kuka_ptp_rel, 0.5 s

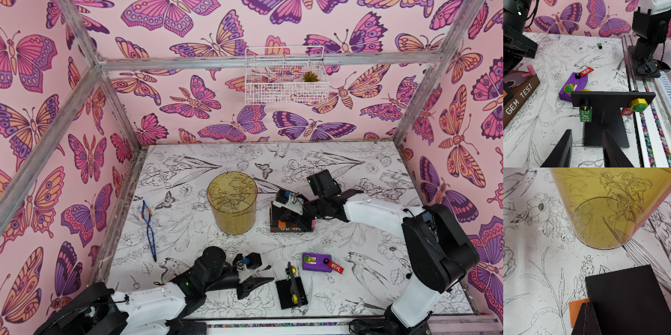R joints 27 100 59 -16 -35 -40, 313 -30 100, 13 72 -68, 98 -20 -3, 0. L joints -47 66 7 37 31 12, 136 31 116, 17 -93 -32, -98 -18 0, 29. Camera -117 66 887, 64 0 -77, -2 -100 -2

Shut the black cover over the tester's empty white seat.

R: PTP_REL {A1 -0.86, A2 -3.30, A3 1.42, A4 -5.25, A5 -0.71, A6 -1.16}
L: GRIP(30.1)
